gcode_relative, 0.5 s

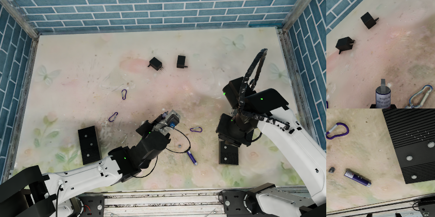R 196 -202 129, -13 18 -98, -43 -89 -11, 20. L 280 -3 108, 82 -34 -47, -55 -72 -43, 12. Camera 52 -13 828, 35 0 -94, -3 -100 -2

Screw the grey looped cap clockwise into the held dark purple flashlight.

T1 G91 G1 X-11.9 Y-38.8 Z-60.3 A-6.0 B-2.2 C-6.5 S21.0
T2 G91 G1 X32.2 Y7.9 Z-20.6 A10.4 B21.0 C-13.2 S0.0
